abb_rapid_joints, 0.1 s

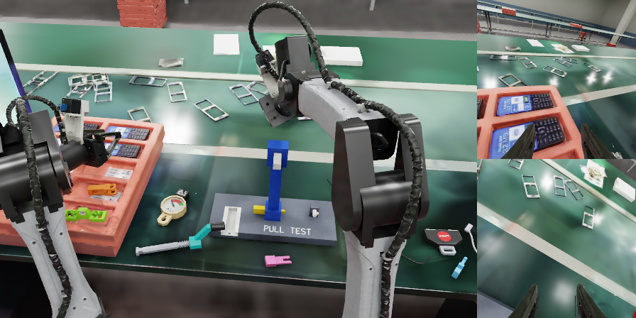R joints 17 108 94 -27 4 -20, 516 -57 225, 75 15 -65, 44 -85 30, 40. L joints 32 110 54 41 55 1, 465 328 161, 90 -40 -15, -37 -91 20, 48. Camera -262 -45 730, 76 8 -64, 10 -99 0
T_ROB_R: MoveAbsJ [16.6,107.5,94.0,-27.0,3.9,-20.2], vmax, fine, tool0;
T_ROB_R: g_MoveTo 39.9;
T_ROB_L: MoveAbsJ [31.5,110.3,53.8,40.9,54.6,1.2], vmax, fine, tool0;
T_ROB_L: g_MoveTo 47.9;

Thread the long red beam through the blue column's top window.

T_ROB_R: MoveAbsJ [11.5,104.4,88.3,-17.1,0.5,-14.3], vmax, fine, tool0;
T_ROB_R: g_MoveTo 40.5;
T_ROB_L: g_MoveTo 48.6;
